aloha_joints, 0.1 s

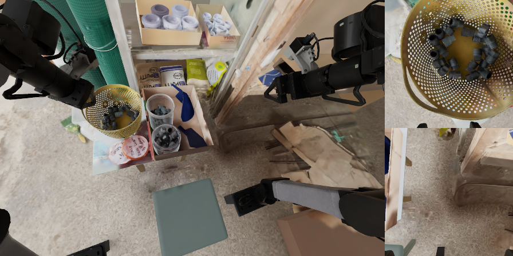R joints -12 76 99 -85 -5 -11, 272 -369 308, 47 -1 -88, 0 -100 1, 92. L joints -19 115 126 -82 4 16, 411 175 225, 26 -16 -95, -58 -81 -2, 36. Camera 79 27 623, 38 -27 -88, -31 -94 16
[-0.332, 2.011, 2.195, -1.438, 0.078, 0.276, 0.39, -0.213, 1.323, 1.723, -1.480, -0.082, -0.187, 1.00]

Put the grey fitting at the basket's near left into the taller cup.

[-0.353, 2.096, 2.312, -1.518, 0.103, 0.329, 0.39, -0.213, 1.323, 1.723, -1.480, -0.082, -0.187, 1.00]
